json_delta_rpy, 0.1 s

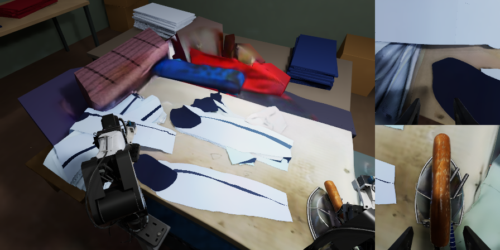R 296 -364 127, 40 19 -90, 36 -93 -4, 65. L 180 382 73, 39 15 -91, 36 -93 1, 45. Camera -157 -62 775, 61 34 -72, 49 -87 0

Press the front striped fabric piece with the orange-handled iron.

{"right": {"position": {"x": 4.1, "y": 2.3, "z": -8.7}, "rotation": {"roll": 0.0, "pitch": 0.1, "yaw": -0.2}, "grip": 0.70}}
